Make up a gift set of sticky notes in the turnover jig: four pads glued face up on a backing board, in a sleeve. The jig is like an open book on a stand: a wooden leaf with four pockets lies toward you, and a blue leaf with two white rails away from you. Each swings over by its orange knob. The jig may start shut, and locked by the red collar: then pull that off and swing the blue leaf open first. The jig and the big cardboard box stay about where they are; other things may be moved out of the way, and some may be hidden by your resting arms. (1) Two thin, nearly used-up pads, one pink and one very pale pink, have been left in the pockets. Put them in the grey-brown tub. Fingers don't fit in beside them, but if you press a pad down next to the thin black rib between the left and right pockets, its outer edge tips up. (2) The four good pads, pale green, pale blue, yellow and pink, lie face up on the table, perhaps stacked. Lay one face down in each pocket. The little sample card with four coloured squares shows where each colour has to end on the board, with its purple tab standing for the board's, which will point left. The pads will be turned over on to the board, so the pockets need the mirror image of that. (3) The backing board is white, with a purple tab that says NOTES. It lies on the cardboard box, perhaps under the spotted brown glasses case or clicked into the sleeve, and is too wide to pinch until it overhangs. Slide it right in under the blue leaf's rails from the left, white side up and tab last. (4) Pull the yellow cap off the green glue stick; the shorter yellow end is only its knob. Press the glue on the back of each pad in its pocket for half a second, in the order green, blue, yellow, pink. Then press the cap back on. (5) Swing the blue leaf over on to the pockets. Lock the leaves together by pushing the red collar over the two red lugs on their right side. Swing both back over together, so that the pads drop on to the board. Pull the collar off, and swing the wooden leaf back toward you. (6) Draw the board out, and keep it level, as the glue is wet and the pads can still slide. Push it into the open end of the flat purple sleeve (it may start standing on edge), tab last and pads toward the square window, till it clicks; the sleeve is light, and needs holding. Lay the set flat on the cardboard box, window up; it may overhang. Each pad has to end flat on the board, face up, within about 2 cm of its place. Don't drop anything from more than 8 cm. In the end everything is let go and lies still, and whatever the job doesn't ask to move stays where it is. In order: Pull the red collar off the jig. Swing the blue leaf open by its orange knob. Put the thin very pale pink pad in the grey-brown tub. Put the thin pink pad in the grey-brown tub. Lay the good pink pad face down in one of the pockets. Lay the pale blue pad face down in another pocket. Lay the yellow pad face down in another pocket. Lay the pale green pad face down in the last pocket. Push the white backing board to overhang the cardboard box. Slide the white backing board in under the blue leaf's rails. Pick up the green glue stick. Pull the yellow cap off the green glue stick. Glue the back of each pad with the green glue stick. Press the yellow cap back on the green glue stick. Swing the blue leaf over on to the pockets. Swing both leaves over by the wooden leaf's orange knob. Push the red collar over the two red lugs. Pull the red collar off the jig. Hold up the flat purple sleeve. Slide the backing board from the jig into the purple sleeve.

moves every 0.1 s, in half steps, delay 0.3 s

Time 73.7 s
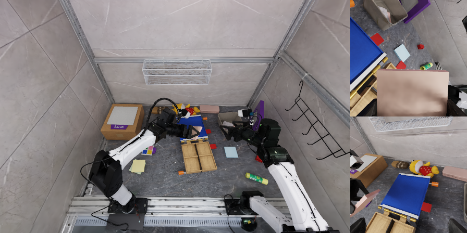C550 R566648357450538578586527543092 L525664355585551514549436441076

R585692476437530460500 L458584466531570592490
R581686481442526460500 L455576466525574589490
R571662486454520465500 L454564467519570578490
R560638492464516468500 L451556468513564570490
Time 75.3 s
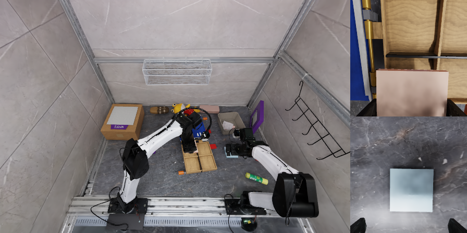C550 R591707351500592538600500499092 L520685348521598503512501401076

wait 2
R505518507 L501506501
R509536514500502500500 L501514501501500496490
R509556524 L501534501501500493490
R505564531 L500550500504500490490
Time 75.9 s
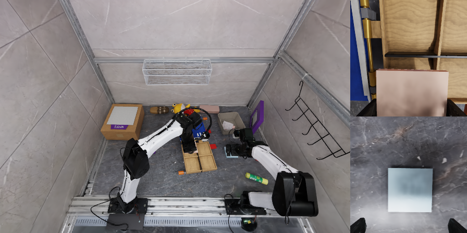C550 R591708351501593538600500499092 L520685347520598503512500401076

R501552535 L503538500505500488490
R499536534509500502500 L507514507507500483490
R499516531510500501500 L513506509506500487490
R499508526509500502500 L513510509506502490490
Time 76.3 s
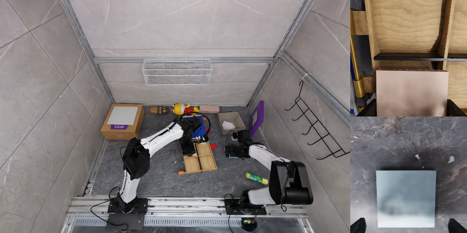C550 R592718353501594534600499498092 L519693347519598501512498401076

R498502514507500501500 L515508508504500493490
R498500509 L513508503
R497500503 L513504501
R497498503 L510504501
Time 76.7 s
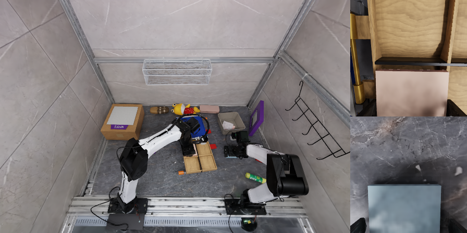C550 R593722356502593537600499497092 L520694347523597503512500401076

R497500500499500501460 L509504502
R497500500499500501460 L507502504
R497500500499500501460 L509500502
R497500500499500501460 L507500501
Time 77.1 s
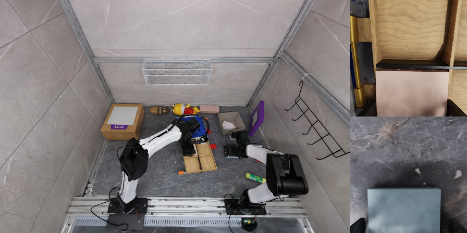C550 R593722357502593538600499497092 L521695348524597504512501401076

R499488501500500500460 L509500502501500496519
R499478501 L506498502501500496519
R496442502500502503490 L506500502500500497517
R496408504500502506490
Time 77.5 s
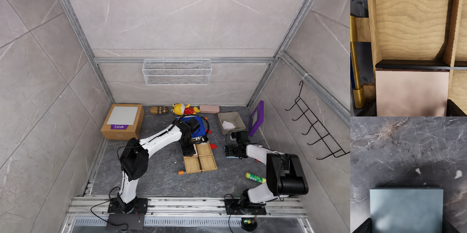C550 R593722357502593538600499498075 L521695348524597504512501401076

R481378518503514524490 L501492496
R467372525503524542490 L500482497
R449382524493536566490 L500458500499498499500
R436392524485544583490 L499438499498494496500
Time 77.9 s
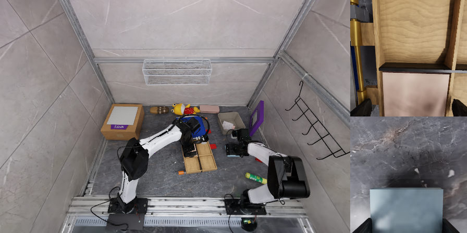C550 R593715358501593538600500497075 L522695349525597505512502401093

R425394527477548595490 L506432508499478483500
R418400526471548602490 L512436516498462469500
R415398526464546604490 L523434528497446449500
R412390527460544606490 L532420545500434431500
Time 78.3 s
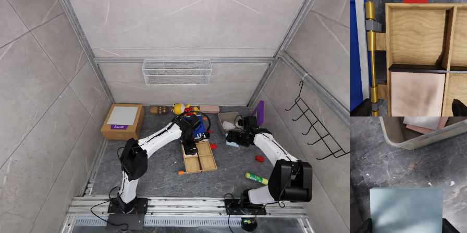C550 R588695366482589542594528481075 L524689350529596507514503401093

R413382532453540605490 L543406560498430415500
R414378531447536605490 L554398569497430407500
R417376531440532604490 L563394574491436399500
R418376526435528603490 L564392575489442394500
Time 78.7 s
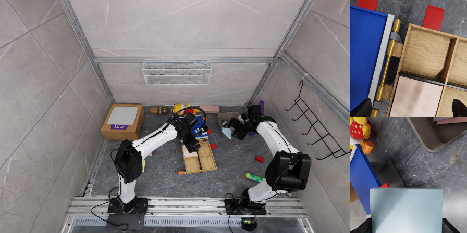C550 R579682373456581539570558458075 L526685352541591511534496406093

R421376526431520599490 L564382575486452389500
R423376523431514596490 L561370576484458385500
R437400514442508577490 L561358576483470381500
R446422500453502560490 L558358576481478379500
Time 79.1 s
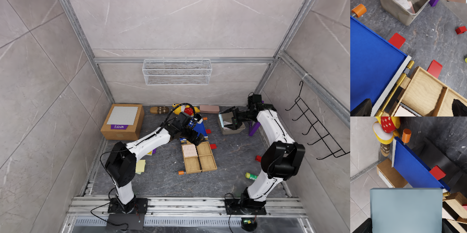C550 R568664383426559533523569431075 L534678362570566527560467427093

R463446491468498539490 L557374574477492384500
R475460492483496525490 L551390566476502388500
R482474490490496518490 L536402550483508410500
R484478491494496513490 L522392536494510425500
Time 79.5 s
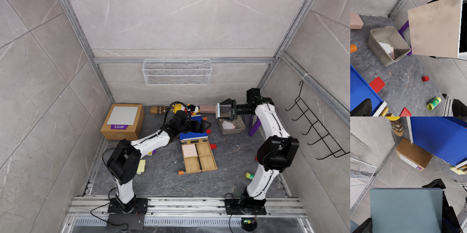C550 R561652388412539527497553415075 L544664374589526537544430444093

R485480492496494510490 L504390514505508446500
R488482492499494510490 L493404505511504464500
R490486494499494507490 L489434501511500478500
R493492493 L490458502509498487500
